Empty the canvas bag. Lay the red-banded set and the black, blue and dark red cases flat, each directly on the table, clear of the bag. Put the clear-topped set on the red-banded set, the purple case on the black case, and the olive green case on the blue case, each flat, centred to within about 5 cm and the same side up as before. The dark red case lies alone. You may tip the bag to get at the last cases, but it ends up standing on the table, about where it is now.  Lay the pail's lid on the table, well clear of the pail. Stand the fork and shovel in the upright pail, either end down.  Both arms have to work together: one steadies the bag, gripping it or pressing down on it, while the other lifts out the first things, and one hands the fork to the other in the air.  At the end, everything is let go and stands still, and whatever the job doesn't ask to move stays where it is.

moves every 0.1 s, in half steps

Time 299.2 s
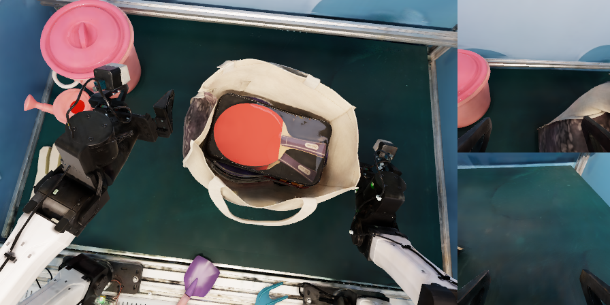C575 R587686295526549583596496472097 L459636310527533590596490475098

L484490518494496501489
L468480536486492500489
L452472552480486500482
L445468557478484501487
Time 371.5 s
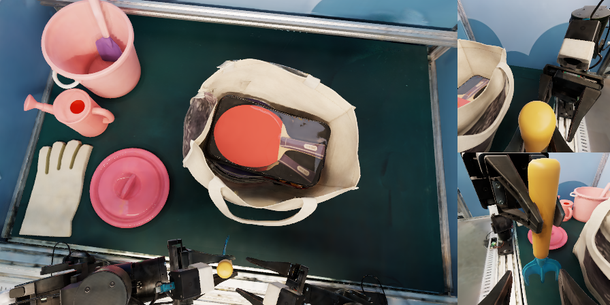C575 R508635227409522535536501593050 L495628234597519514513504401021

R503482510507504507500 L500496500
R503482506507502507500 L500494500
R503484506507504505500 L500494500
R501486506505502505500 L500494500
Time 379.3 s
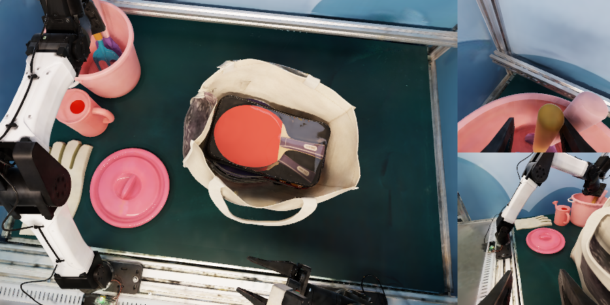C575 R509633228409518537537499593050 L411657375470553579594502534049

L491530495492496503500
L491534493490496501500
L491536493488496501500
L496500484490496501500
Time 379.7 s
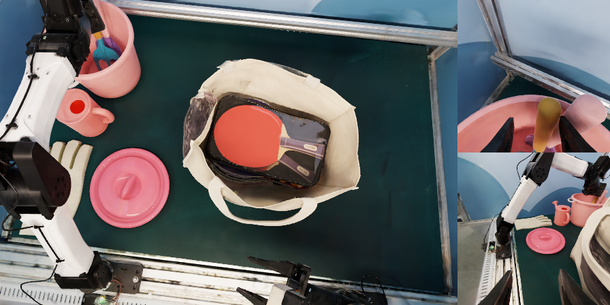C575 R509633228409518537537499593050 L411657375469553579594502535049

L501464476494496501500
L508436467
L513408462
L515406460500500500500
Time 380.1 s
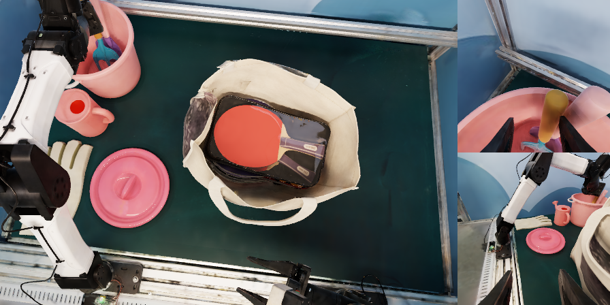C575 R509633228409518537537499593050 L410655372468557576593504537049

L515408460
L516428470
L513452476
L512466482
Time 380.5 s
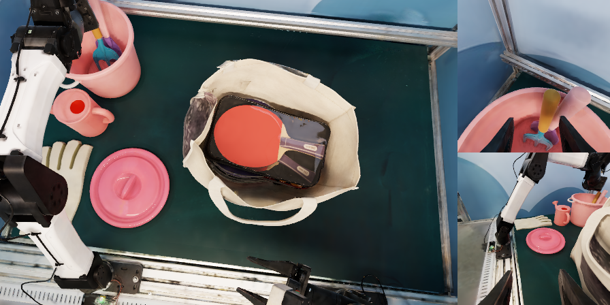C575 R509633228409518537537499593050 L411649369468556576593504537049

L510468487
L510466487
L511464489
L509464491
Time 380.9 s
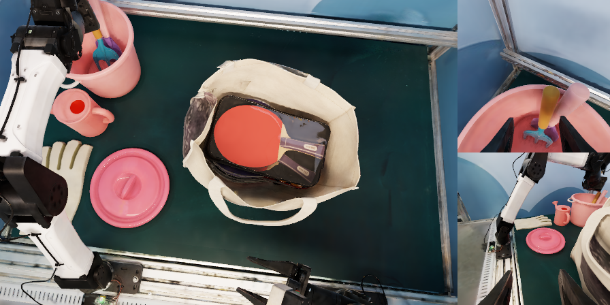C575 R509633228409518537537499593050 L411649368468557575593505536049

L505466493
L500476496
L498492498
L498504500
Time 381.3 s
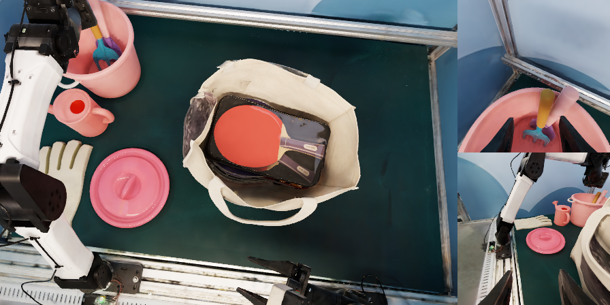C575 R509633228409518537537499593050 L412644367468555577593503536049

L498508502
L498508502
L498508502
L500506502
L500506502
L500506502
L500506502
L500506502
L500506502
R505472511499502494507 L517496494498506502500
R511444521499504488507 L534484484500514504500
R511428521499504488500 L538478479500516504500
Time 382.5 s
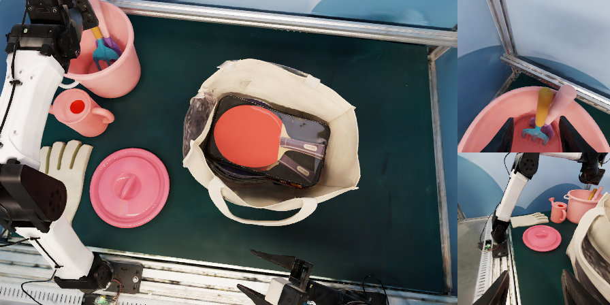C575 R509629231411522540541498591057 L414644366469556577594504535049

R515418522498502486510 L546472468500520504500
R519432526495502478510 L550462466502522504500
R520442530493504473506 L550464464502524504500
R519456536488506469509 L557468457500526504500
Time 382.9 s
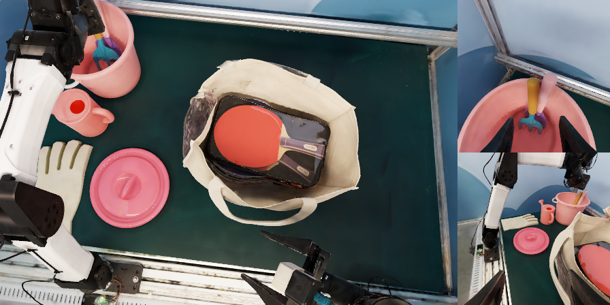C575 R511615238416529545546496589069 L420640361474555579596505527049

R521470540485506464508 L564474448499528506500
R527482553483510460512 L570474443497530506500
R529488557481510460508 L573472441497532506500
R533500556481510460511 L571472441499532506500
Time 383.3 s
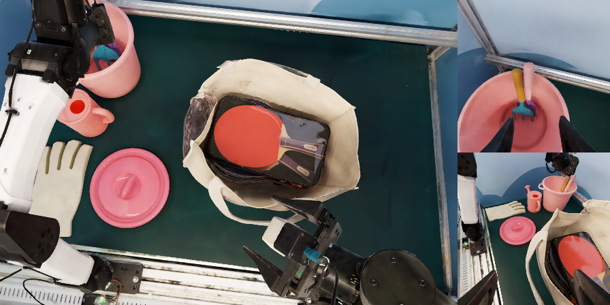C575 R513610250428548550553493584084 L429635353483555582599508515049

R535506556481510462507 L567478437497532506500
R537508554481510464511 L567484437495532507500
R537506556482510466508 L567484437495532507500
R539512558482510466505 L569484437497532506500
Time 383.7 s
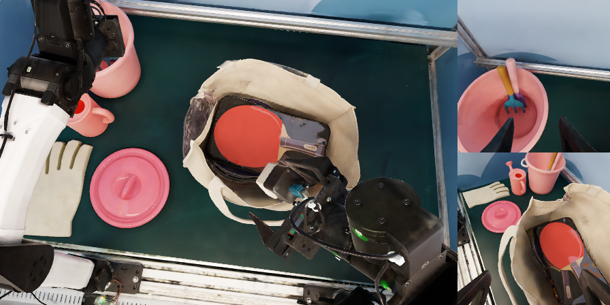C575 R516610263442564550559490580096 L438631345493554584599510502049

R540518560481512464500 L569486435497532506500
R542526559479512464500 L567484435497532508500
R543530557479512464500 L565484436497532508500
R545538555479512464500 L565486436497532508500
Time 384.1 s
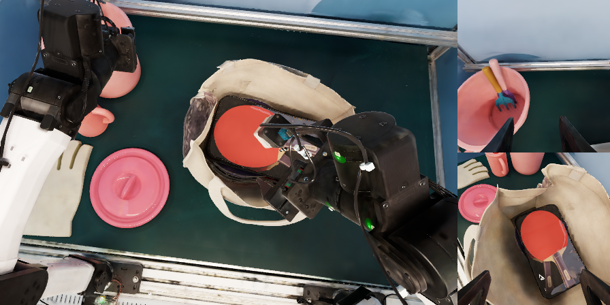C575 R520613276458577548563487576097 L447626336503553584599513489049

R545542553479512462500 L565488436497532508500
R541556539477508462500 L565488436497532508500
R538568532475506461500 L565488436497532508500
R534582514473504461500 L565486436499532506500
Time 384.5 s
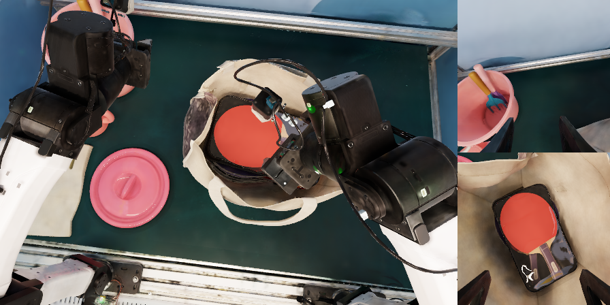C575 R524622285476588540564484575097 L456622327513553584596515475049

R527582509475504463500 L563486436499532506500
R525580503480502466500 L563486438501530508500
R520580500480502468500 L565488438501530508500
R521578487480500470500 L567494439499530508500
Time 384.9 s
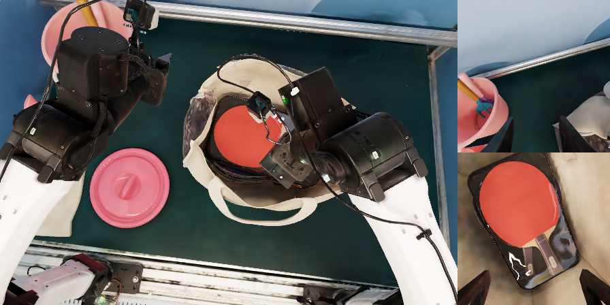C575 R527634288491595531564481575097 L466618319524552582591518462049

R516568480483498474500 L564498444499530508500
R513546478488498481500 L541502459499522508500
R508520487493498489500 L538502465499520506500
R503504494 L534502468500518504500
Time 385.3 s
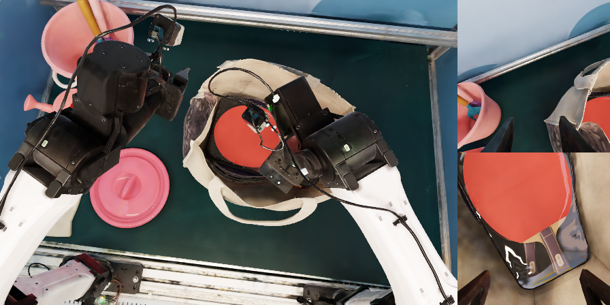C575 R528641286500597525561480576097 L473618313530553579586520453049

R501500494 L537502469500518504500
R501500494 L535502472500516504500
R499500494 L524502479500512502500
R499500494 L518504482500510502500
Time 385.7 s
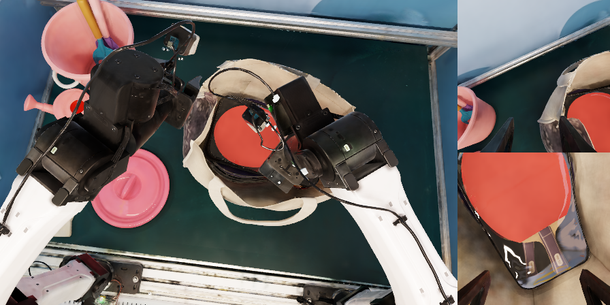C575 R528641286500597526561480576097 L477618310534554577583521449049

R499500494 L516504484500510502500
R499500494 L518504482500510504500
L520506481500512504500
L518506482500512504500
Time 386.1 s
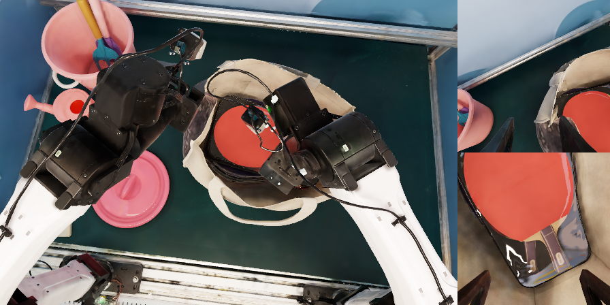C575 R528641285500597525561480577097 L480618309536554576582521447049

L516506484500510504500
L512506486500508502500
L509506489498506502500
L505506491498506502500
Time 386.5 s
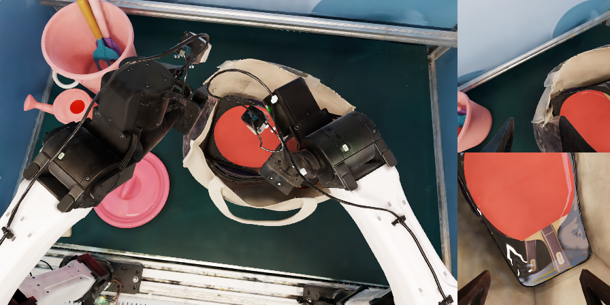C575 R528641285501597524561480577097 L481619308537554576581522445049

L503506494
L503504494
L503504494
L503504494
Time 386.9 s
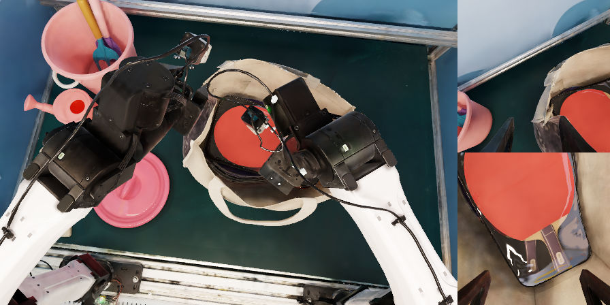C575 R528641285501597524561480577097 L481619308537554575580522445049

L503504496
L501504496
L500504496
L500502498
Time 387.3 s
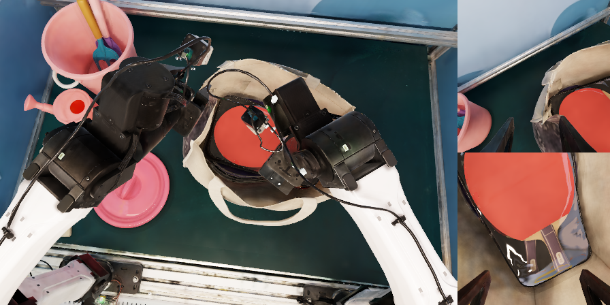C575 R528641285501597524561480577097 L481619307538555575579522443049

hold
hold
hold
L508512517504500498500
L516524532505500495500
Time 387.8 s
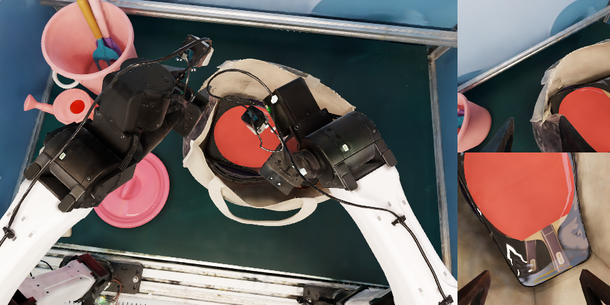C575 R528641285501597524561480577097 L482620308538555574579522443049

L521536542505500495500
L524532545505500495500
L522528546506498497500
L517530542
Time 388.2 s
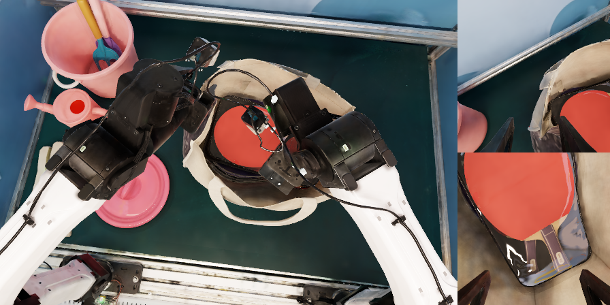C575 R528641285501597524561480577097 L484625311539554575579522442049

L514530535502498500500
L512526531
L510526531500498500500
L510526529
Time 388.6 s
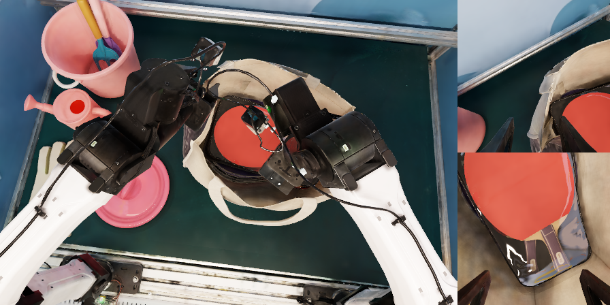C575 R528641285501597524561480577097 L485628313539554575579523443049

L507526527
L507522523
L506518519
L506514519500498500460
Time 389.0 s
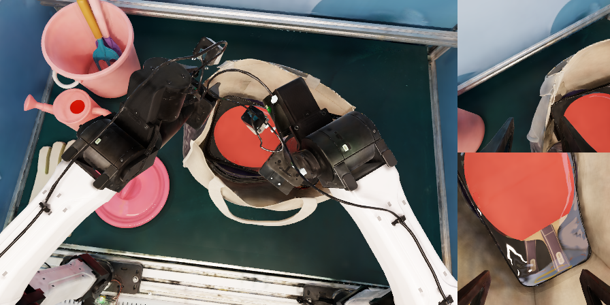C575 R528641285501597524561480577097 L485629314539554575579523443040

L506514517498498500460
L506514517498498500469
L506514517498498500490
L508514515498500500493
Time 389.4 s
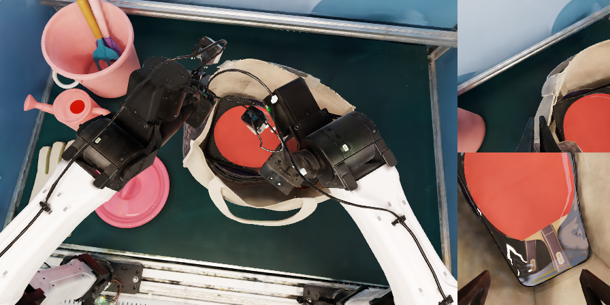C575 R528641285501597524561480577097 L485629314539554575579523443008

L508514515498500500494
L508514513500500500494
L507518511
L507524511
L507524511
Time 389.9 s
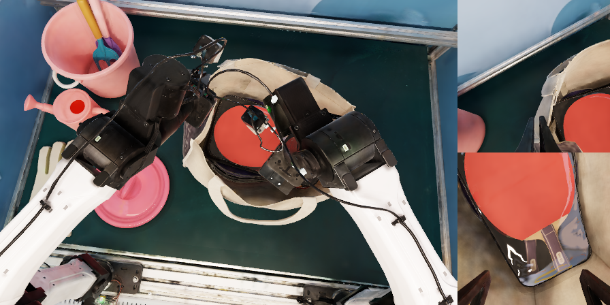C575 R528641285501597524561480577097 L485629315539554575579523443008

L507524511
L507524511
L507524511
L507524511
L507524509
L507524509
L507524509
L507524509
L507524509
L507524509
L507524509
L507524509
R494520497499496494500 L507524509
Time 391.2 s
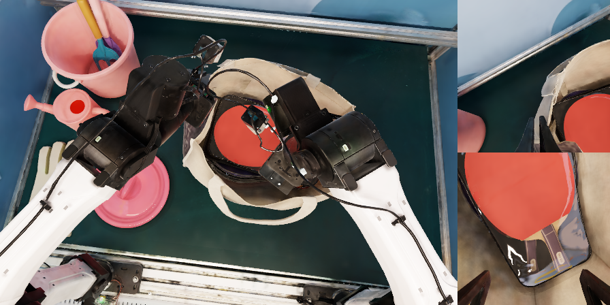C575 R528641285501597525561480577097 L485629315539553575579523443007

R489540495497492488500 L507524509
R485556492494490481500 L507524509
R489564491493490477500 L507524509
R498558496499494478500 L507524509
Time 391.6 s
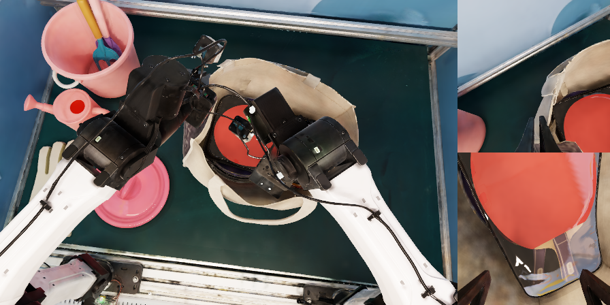C575 R524648283506597522554478581097 L485629315539553575578523443007

R508550497504500479500 L507524509
R514540500510504481500 L507524509
R517532504514508482500 L507524509
R521524504518514482500 L507524509
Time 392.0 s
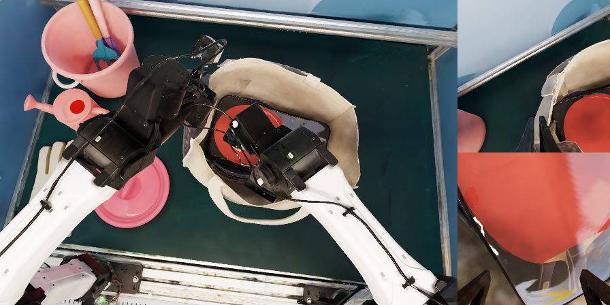C575 R524657283515596523551472581097 L485629315539553575578523443007

R525516503520518483500 L507524509
R532504502520524485500 L507524509
R540498497518530486500 L507524509
R545492492516534486500 L507522509
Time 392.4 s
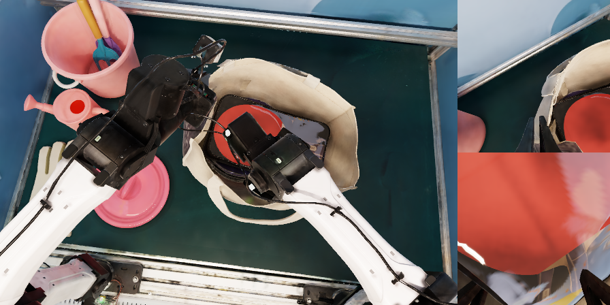C575 R526660284524593529556463574097 L485629315540553575578523442007

R549492490516536484500 L507522507
R551492488516536484500 L507522507
R553494485514534482500 L507522507
R553496485514534480500 L507522507
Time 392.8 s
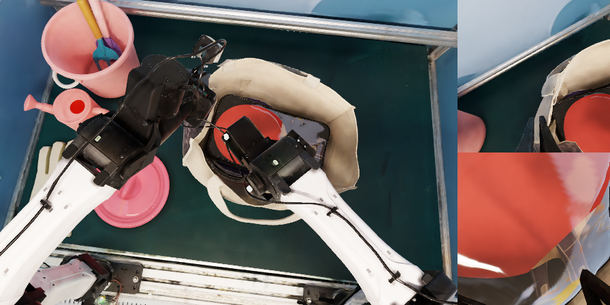C575 R529661284533589530564455563097 L485629315540553575578523442007

R555496487514532480500 L509522507
R552500494515530476500 L509522507
R550504498517528472500 L507522507
R546504498513522472500 L505522509
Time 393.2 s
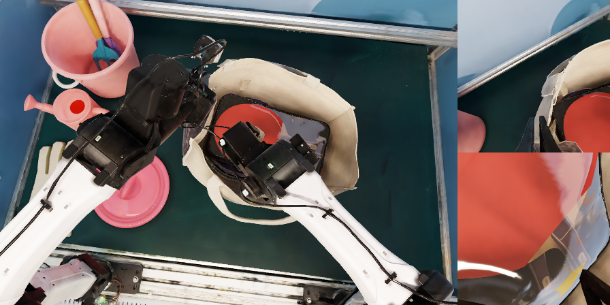C575 R530661284539586532569450552097 L485629315540553575578523442007

R545508505511516472500 L505522509
R542508511509510473500 L507522507
R540508517509506473500 L505522507
R541506521509504473500 L505522507
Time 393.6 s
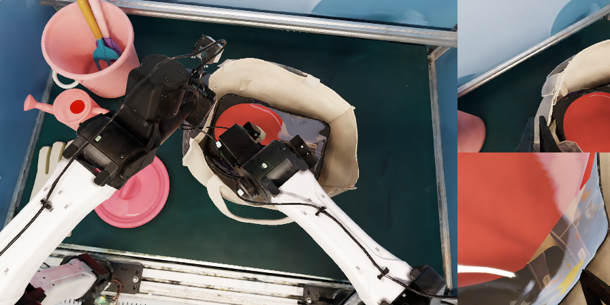C575 R531662284544584532567446550097 L485629315540553575578523442007

R541504519509504475500 L505520509
R538502517509504477500 L505522507
R538500517509504479500 L505520507
R538500517509504479500 L507520507
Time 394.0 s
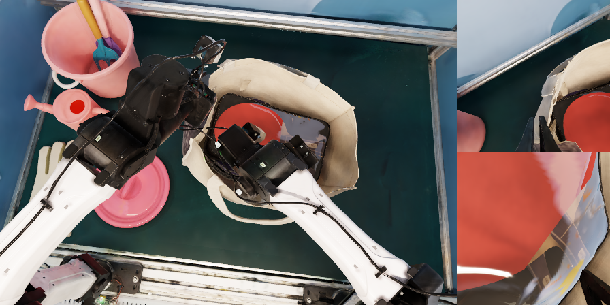C575 R531662284545583533567445550097 L485629315540553575578523442007

R538502517509504479500 L505520507
R538500517509504479500 L505522507
R536500518509504479500 L505520507
R536500516507504479500 L505520507
R536500516507504479500 L505520507
R536500516507504479500 L505520507
R536500516507504479500 L505520507
R536500516508504481500 L505520509
R536500516508504481500 L505520507
R536500516508504481500 L505520507
R534498516508504481500 L505520507
R534498516508504481500 L505522507
R534498516508504481500 L505520507
R534498516508504481500 L505520507
R534498516508504481500 L505520507
R534498516508504481500 L505520507
R530492514508500481500 L505520507
R524488513508498481500 L505520507
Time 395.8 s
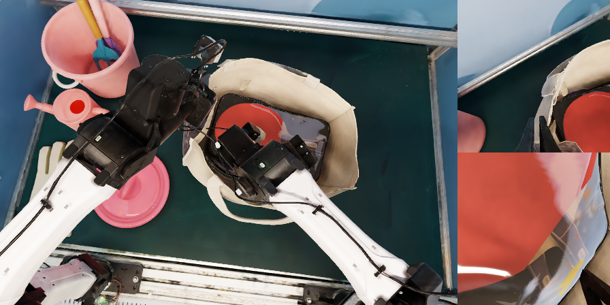C575 R531662284545583533566444550097 L485629315540553575578523442007

R518482512508496481500 L505520507
R514476512510494481500 L505520507
R511470511508490483500 L505522507
R507464511508488487500 L505520507
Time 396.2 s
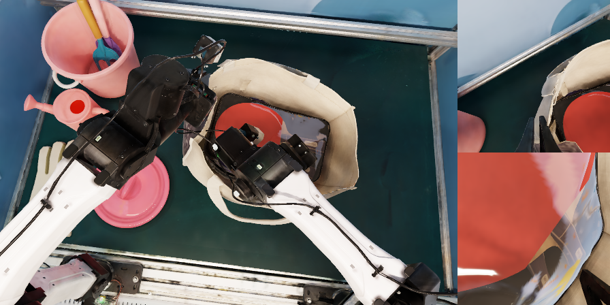C575 R531662285547581535562441552097 L485629315540553575578523442007

R508456513509486491500 L505522507
R508448515509482493500 L505520507
R506440517510480497500 L505520507
R506430517512478501500 L505520507
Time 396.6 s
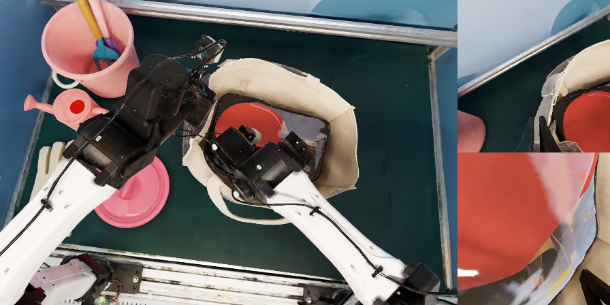C575 R532661285548579538555440558097 L485629315540553575578523442007

R506420519512476503500 L505522507
R507412521515476504500 L505520507
R505408526517474506500 L505520507
R507406527517474506500 L505520507
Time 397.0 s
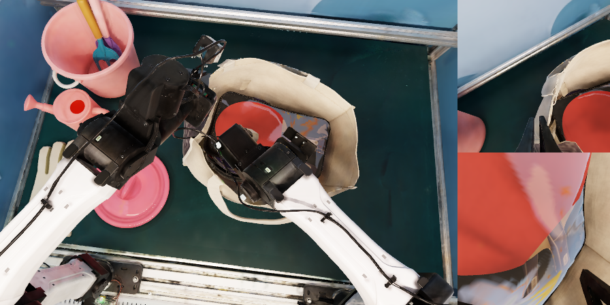C575 R531657286543580542547441566097 L485629315540553575578523442007

R508404531519470506500 L505522507
R508402535521468505500 L505522505
R509402537521468505500 L505522505
R507404539523468503500 L502522502494496501494
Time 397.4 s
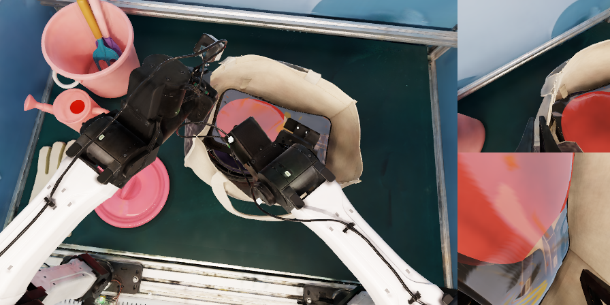C575 R531651289534580549537441572097 L486629317540551576579524443007

R507410541523470503500 L500522500492498503494
R508414545523472503500 L498522496492498503494
R508418549525476503500 L495522495492498503494
R507418554525478505500 L495522493491498505494
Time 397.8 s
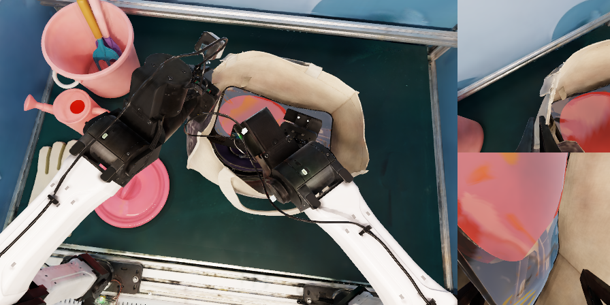C575 R532648293529580553525440576097 L487629318540550577580523444007

R505420556527482505500 L493524491491498505494
R503422560527486507500 L493524489491500507494
R499428559529490508491 L491524489491502509494
R497434557531494510491 L493524489491504509494
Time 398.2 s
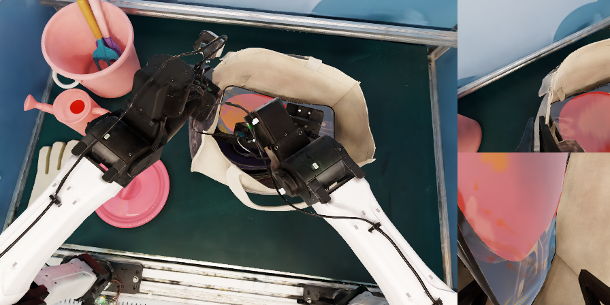C575 R534646295526580554516442580092 L487629318539549578581521446007

R494444547531498510477 L495522489493504509494
R491448541534502512482 L495520489493506509494
R490452537536506514473 L497520488493506511494
R489452538538506515481 L497518488493508511494
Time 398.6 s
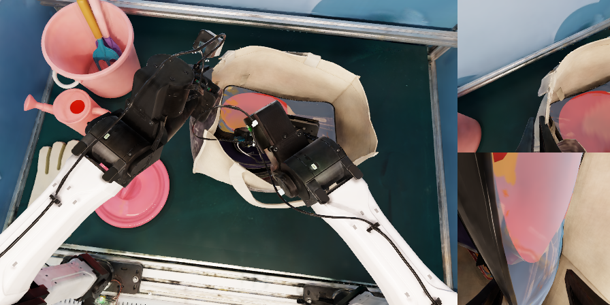C575 R534648293526582552512444582060 L487629318539549578582520447007

R487448540538508517490 L497518488493508511494
R487446542540508517481 L497518488495508511494
R487446540540510517482 L497518488495506509494
R487446540541510519490 L499518488495506509494
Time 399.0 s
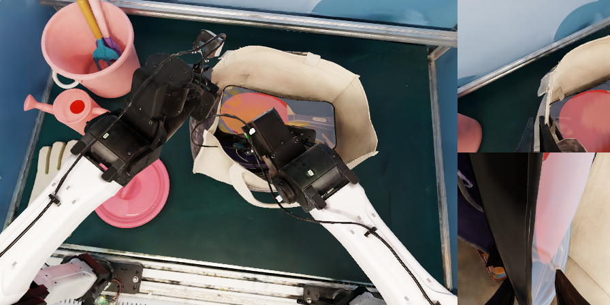C575 R533650292526582552512444582042 L487629318539550577581521446007

R487442544541510519460 L499518488495506509494
R488442546540510517460 L497518488495504509494
R488440548540508517460 L495518491493502507494
R488440548538508517490 L495518491493502507494
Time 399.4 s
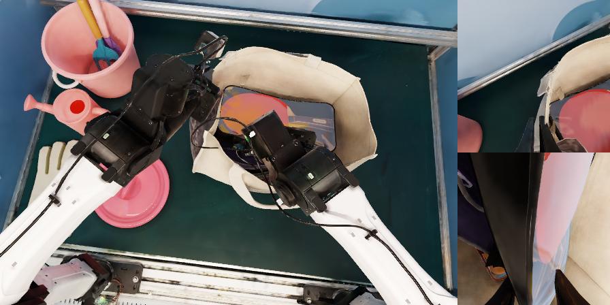C575 R533650291526581552513444582042 L487629318540550577580522445007

R488440550538508517490 L495518491493502507494
R488440550538508517490 L495518491493500507494
R488440550538508517490 L495518491493500507494
R488440550538508517490 L495518491493500507494
R488440550538508517490 L495518491493500507494
R488440550538508517490 L495518493493500505494
R488440550538508517490 L495518493495500505494
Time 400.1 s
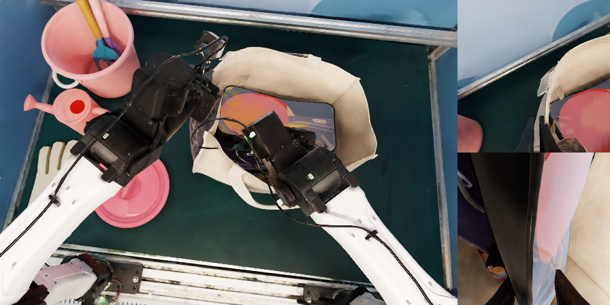C575 R533650291525581552513444582041 L487629318540550577580522444008

R488440550538508517490 L495518493495500505494
R488440550538508517490 L495518493495500505494
R488440550538508517490 L495518493495500505494
R488440550538508517490 L495518493495500505494
R488440550538508517490 L495518493495500505494
R488440550538508517490 L495518493495500505494
R488440550538508517490 L495518493495500505494
R500500500500500500490 L495518493495500505494
L495518493495500505494
L495518493495500505494
L495518493495500505494
R500496504 L495518493495500505494
R501478506507506505514 L495518493495500505494
R499460508513512510506 L495518493493500505494
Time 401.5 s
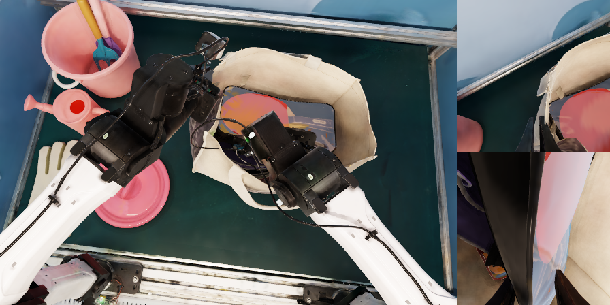C575 R533650291526581552513444582041 L487629317540550577580522444008

R499446510518516514510 L495518493493500505494
R499430512522518515500 L491518495492496503493
R500426516524520517508 L493518495492496501493
R502428516524520517506 L494518497492494501493
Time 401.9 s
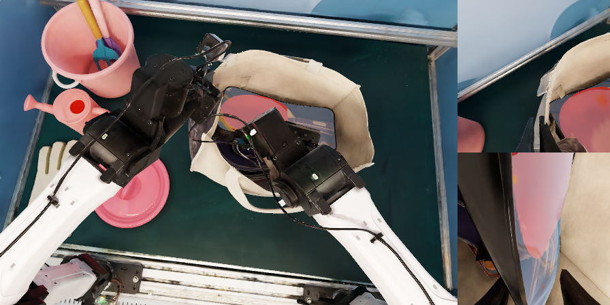C575 R533646291525581553520442579054 L487629317541551576578524442008

R498432516524514515508 L494516497492494499493
R496434517524510511505 L494516499494494499493
R494434519523504507505 L494516501494492497493
R492432519525500505500 L494516501494492497493
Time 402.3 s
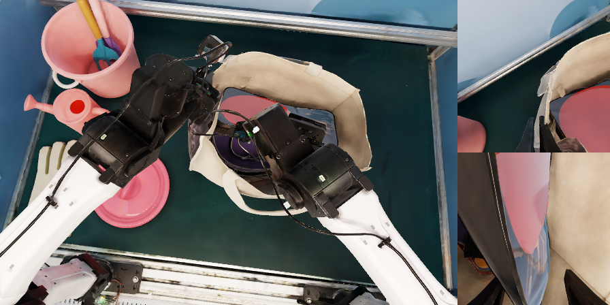C575 R533641293526578557524438574063 L487629316541551575577525441008

R488436520523498505500 L496516500494492497493
R486440518523494503500 L496516502494492497493
R488454518519494504500 L496516502494492497494
R492472517515494504500 L496516502493492495494
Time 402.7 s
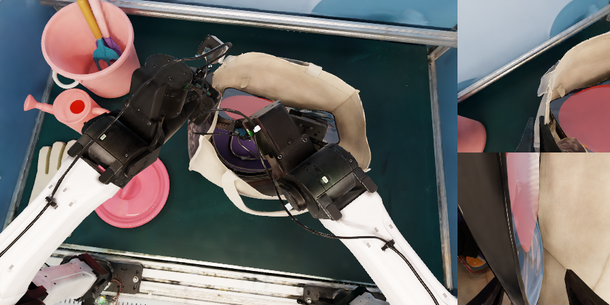C575 R533638294526576560522435573064 L486629316541552575577526441008

R493480521513496504500 L496516502493492495494
R495486525513496506500 L496516502493492495494
R495486523513498508500 L496514502493492495494
R495486527513498508500 L496516502493492495494
